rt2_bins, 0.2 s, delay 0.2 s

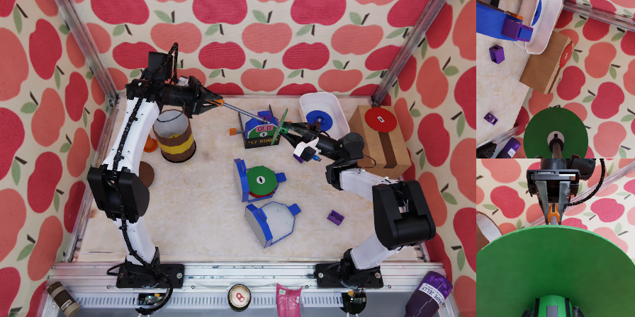R 359 -96 294, 35 92 17, 42 -32 85, 26. L 435 102 331, 27 -85 -44, 41 -31 86, 20. Camera -141 50 963, 51 -1 -86, 0 -100 1

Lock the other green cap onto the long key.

0 130 131 129 128 128 128 255 128 128 128 128 128 128 255
